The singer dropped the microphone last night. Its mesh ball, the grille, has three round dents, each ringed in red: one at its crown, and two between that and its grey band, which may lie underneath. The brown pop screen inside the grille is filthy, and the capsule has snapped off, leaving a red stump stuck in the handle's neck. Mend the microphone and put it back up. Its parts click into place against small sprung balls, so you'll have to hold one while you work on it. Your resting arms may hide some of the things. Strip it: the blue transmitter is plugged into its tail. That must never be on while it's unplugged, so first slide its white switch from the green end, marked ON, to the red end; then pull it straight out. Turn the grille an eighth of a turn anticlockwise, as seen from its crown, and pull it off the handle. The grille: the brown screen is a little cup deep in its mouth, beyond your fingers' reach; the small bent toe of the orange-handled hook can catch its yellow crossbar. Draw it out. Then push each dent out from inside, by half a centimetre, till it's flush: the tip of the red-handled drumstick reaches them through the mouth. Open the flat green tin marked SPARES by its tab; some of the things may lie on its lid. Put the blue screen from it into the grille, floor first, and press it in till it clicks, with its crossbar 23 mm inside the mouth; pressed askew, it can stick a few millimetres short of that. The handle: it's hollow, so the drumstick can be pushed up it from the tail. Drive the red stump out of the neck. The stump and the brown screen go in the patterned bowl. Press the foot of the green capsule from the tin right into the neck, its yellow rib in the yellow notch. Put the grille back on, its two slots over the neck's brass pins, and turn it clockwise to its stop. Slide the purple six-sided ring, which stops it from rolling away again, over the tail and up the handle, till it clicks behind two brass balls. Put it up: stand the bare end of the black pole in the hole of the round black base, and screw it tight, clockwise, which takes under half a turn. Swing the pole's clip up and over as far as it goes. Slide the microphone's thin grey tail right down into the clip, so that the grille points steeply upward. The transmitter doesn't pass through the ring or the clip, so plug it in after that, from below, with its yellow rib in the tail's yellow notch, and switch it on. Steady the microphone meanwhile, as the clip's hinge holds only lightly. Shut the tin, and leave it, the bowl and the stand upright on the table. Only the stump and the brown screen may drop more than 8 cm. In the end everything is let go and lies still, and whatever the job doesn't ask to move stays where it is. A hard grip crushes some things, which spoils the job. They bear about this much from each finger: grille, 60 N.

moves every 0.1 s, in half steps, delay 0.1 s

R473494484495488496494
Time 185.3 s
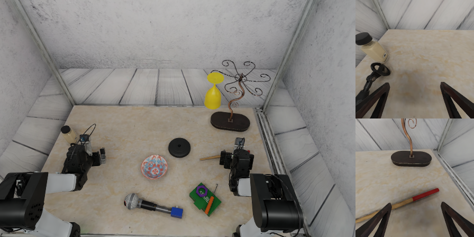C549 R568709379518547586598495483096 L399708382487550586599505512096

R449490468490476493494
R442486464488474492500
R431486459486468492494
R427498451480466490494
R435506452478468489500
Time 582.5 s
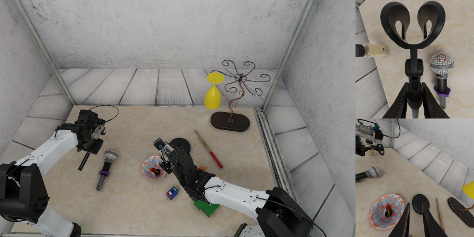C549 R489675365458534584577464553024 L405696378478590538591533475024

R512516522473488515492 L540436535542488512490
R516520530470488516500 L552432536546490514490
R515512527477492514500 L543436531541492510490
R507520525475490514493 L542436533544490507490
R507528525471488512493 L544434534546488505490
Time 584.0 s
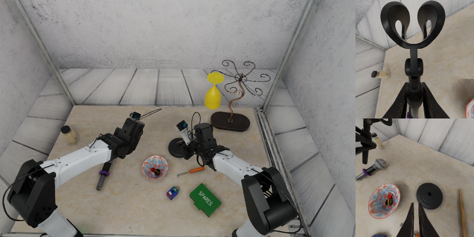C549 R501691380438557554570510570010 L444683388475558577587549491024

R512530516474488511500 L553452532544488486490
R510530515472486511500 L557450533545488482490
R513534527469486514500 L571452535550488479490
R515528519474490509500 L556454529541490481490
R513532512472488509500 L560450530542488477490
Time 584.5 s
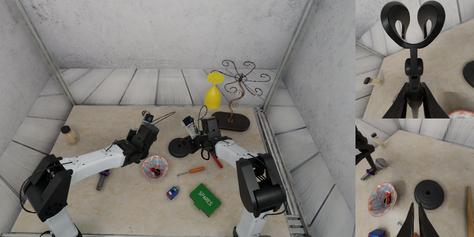C549 R506698386432561541567528569010 L460684391480546587588546496024

R512534510472486511500 L563444533546488472490
R515540519467484513500 L577444537549488468490
R523548519463486512500 L588450534548490464490
R522548517463484514500 L591450531549492462490
R518546509463484514500 L587448532548490458490
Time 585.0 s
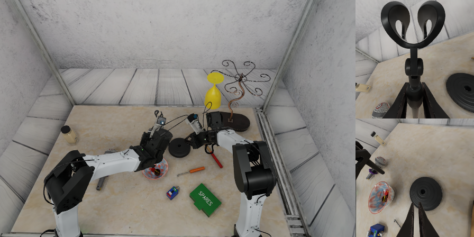C549 R509704392427563526561543567010 L475686395485533593593538502024

R509532496471486512500 L555444527540488464490
R512534495469486512500 L555448525538488463490
R513534498467486513500 L562450522537490461490
R517540511464486515500 L574458524538490457490
R517538499467490511500 L556464516532492463490
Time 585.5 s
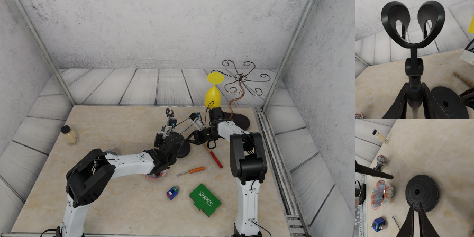C549 R511710397422561514554555564010 L488686398488522597596526506024

R511526483474492509500 L549470512529492465490
R502510473481494507500 L540468514527492464490
R499500481490496507500 L539466518527492464490
R499500489492496506500 L533470514524492467490
R498502491494496507500 L520468510521492473490
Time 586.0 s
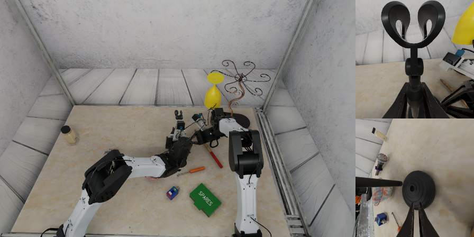C549 R513713397420560506551562559010 L499689400492514599599514506024

R500502494494498505500 L513472506517492476490
R500506494495498503500 L505474504514492479490
R501508496 L501478504512490481490
R501504498 L501482504511492483490
L501484504511492483490
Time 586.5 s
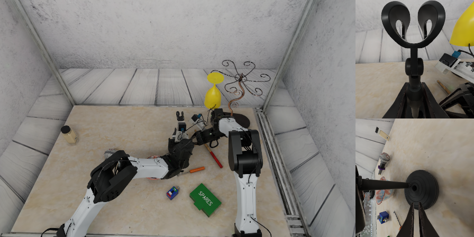C549 R513713395419558503549565559010 L501691400492511599599510507024

L503486505511492483490
L501484504511492484490
L501478504511492484490
L501476502511492484490
L501476502510492486490
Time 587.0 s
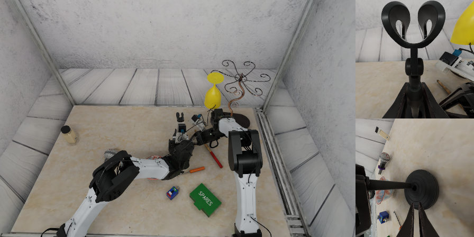C549 R513714395419558503549565559010 L501693400492511599599509507024

L501476502510494486490
L499476502510494486490
L499478504508494488490
L499480502507496490490
L499486502504498493490
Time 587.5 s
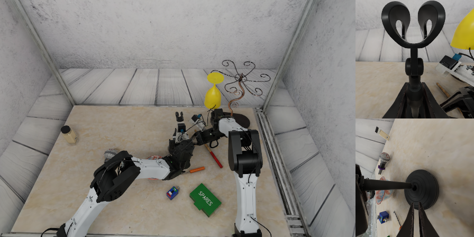C549 R513714395419558503549565559010 L501691401490508599599504510024

hold
hold
hold
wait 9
L502506499495500503490
L504508499493500502490
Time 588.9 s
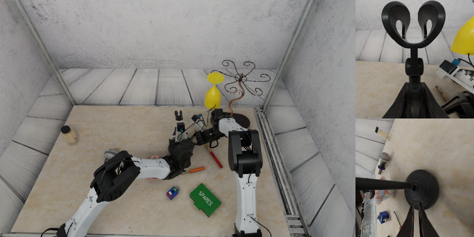C549 R513714395419558503549565559010 L501690401489506599599501511024

L504508499491500502490
L506502500492500500490
L508494500
L508488500
L506486502
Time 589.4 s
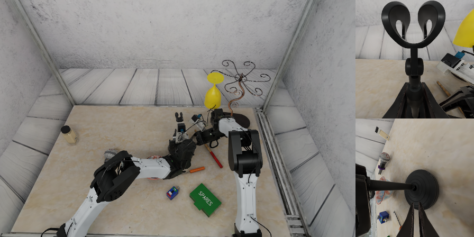C549 R513714395419558503549565559010 L501693401488512599599504511024

L506486502
L504484501
L504486501
L502486501
L502488501
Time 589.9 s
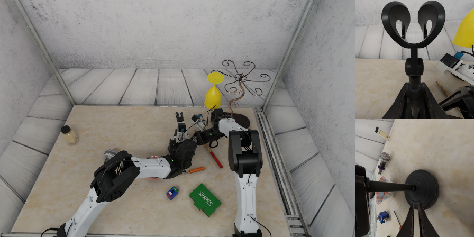C549 R513714395419558503549565559010 L502693401489512599599504511024

L502490501
L500490500
L500492500
L500492500
L500492500
L500492500
L500494500
L500492500
L500492500
L500494500
L500494500
L500494500
L500494500
L500494500
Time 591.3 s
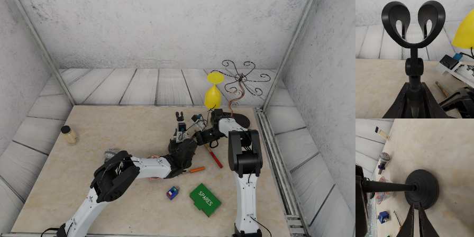C549 R513714395419558503549565559010 L502692401489512599599503511024

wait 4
L500502500
L498504499
L498508499
L498512499
L498518499
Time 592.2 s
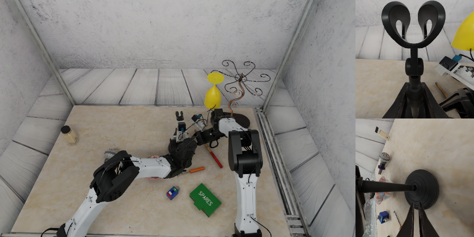C549 R513714395419559503549565559010 L502691401489511599599502511024

L498522499
L498528499
L499534498
L499540498
L497546497
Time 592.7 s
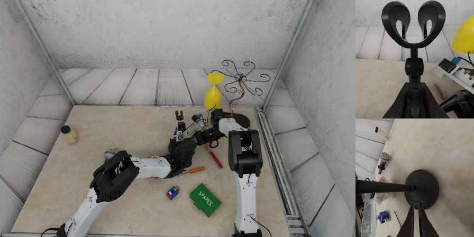C549 R513714395419559503549565559010 L502690401489510599599500511024

L497548497494500505490
L496548499494500505490
L496550499494500507490
L494550498493500508490
L494550498493500508490
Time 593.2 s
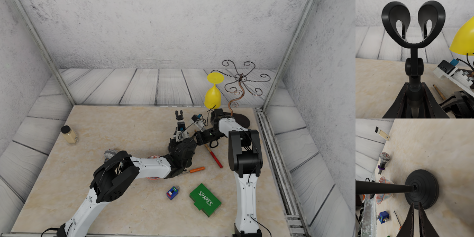C549 R513714395419559503549565559010 L502690401489509599599498511024

L494550498493500508490
L494550498493500508490
L497546497496500507490
L499536498496500507490
L498518499
L498506499
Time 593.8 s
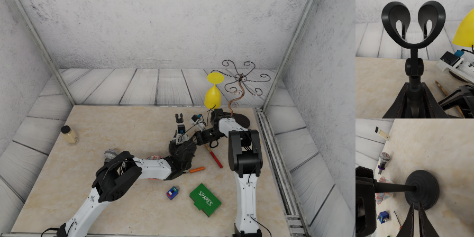C549 R513714395419559503549565559010 L502695401489511599599501511024

L500508500
L500506500
L498506499
L500506500
L500506500
L498506499
L500500500500500500490
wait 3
R488506499
R474510497
R476520497
R479524500
R482524503
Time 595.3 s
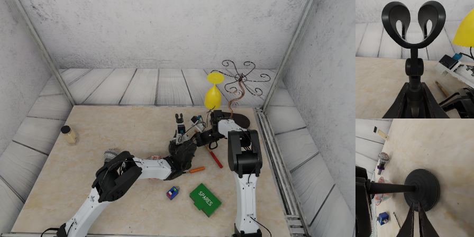C549 R512716395419559503549565557010 L502695401489511599599501511024

R489530503
R492534500499498498500
R495540494495498494500
R496544491492500493500
R497550489490500493500
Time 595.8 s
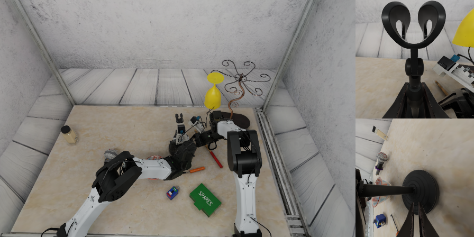C549 R512717395420559505550564558010 L502695401489511599599501511024

R498556485488500492500
R500558485488498490500
R498554485488498492500
R496556484488498492500
R497556482487498494500
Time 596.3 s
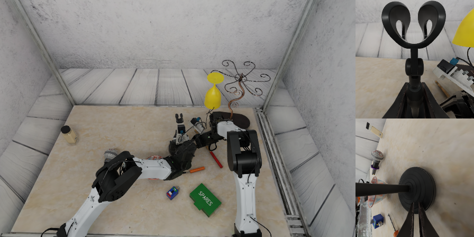C549 R513719395422562505553563557010 L502695401489511599599501511024

R497558482487498494500
R499564481486498492500
R500568477484498489500
R502572478483498489500
R502572478483498489500
R502572478484498489500
R502572478484498489500
R502572478484498489500
R502572478484498489500
R502572478484498489500
R500570477484498489500
R500568477484498489500
R500568477484498489500 L499502502500514500490
R500570477484498489500 L501504504500528500490
R500570477484498489500 L506504502500542500490
R500568477484498489500 L512504503497552503490
R500568477484498489500 L514504502496556505490
